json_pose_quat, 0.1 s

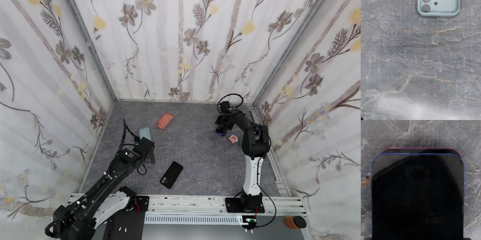R 503 -274 35, 32 -21 -92, -50 -87 3, 71. L 191 255 132, 39 12 -91, 26 -97 -2, 95. Camera -109 72 891, 60 -3 -80, 1 -100 4
{"right": {"position": [0.503, -0.274, 0.035], "rotation": [0.062, 0.949, -0.249, 0.185], "gripper": 0.071}, "left": {"position": [0.191, 0.255, 0.132], "rotation": [0.035, -0.970, -0.125, -0.208], "gripper": 0.095}}

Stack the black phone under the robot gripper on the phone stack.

{"right": {"position": [0.509, -0.276, 0.033], "rotation": [0.064, 0.946, -0.253, 0.194], "gripper": 0.061}, "left": {"position": [0.191, 0.254, 0.132]}}
